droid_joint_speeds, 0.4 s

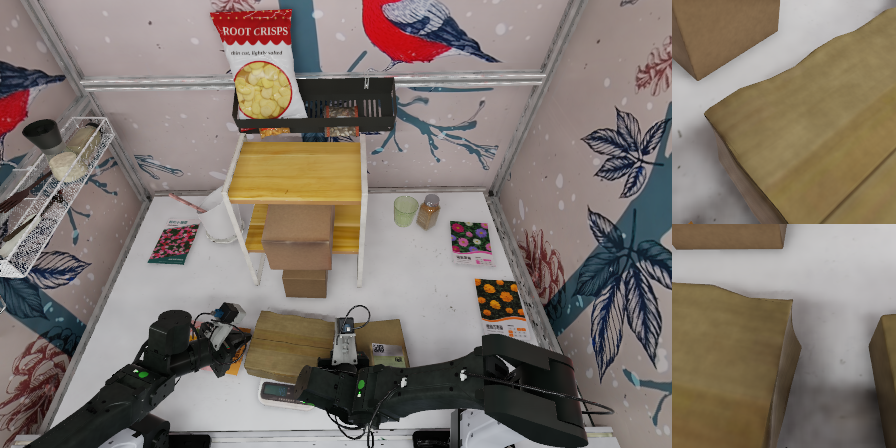R joints 77 84 35 -14 45 65, 182 -53 81, 77 15 -62, 8 -99 -15, 0. L joints -20 47 10 0 26 13, 213 149 90, 53 -65 -54, -75 -66 7, 0. Camera -128 -56 876, 65 0 -76, -1 -100 -1

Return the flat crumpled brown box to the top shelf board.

[0.00, 0.00, 0.00, 0.01, 0.00, -0.01, 1.00, 0.00, -0.03, -0.01, 0.01, 0.00, 0.00, 1.00]
